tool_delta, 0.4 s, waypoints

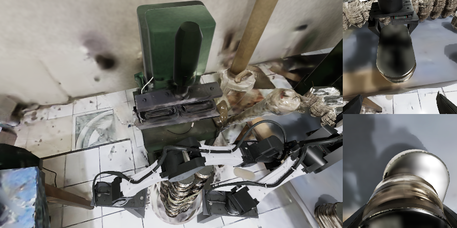R 680 772 340, 10 99 1, 25 -2 -97, 83. L 476 715 285, 88 44 16, 16 4 -99, 91. Camera 842, 2 83 56, 100 -2 0

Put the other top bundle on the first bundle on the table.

R523510482499511506467 L472505500497490495501
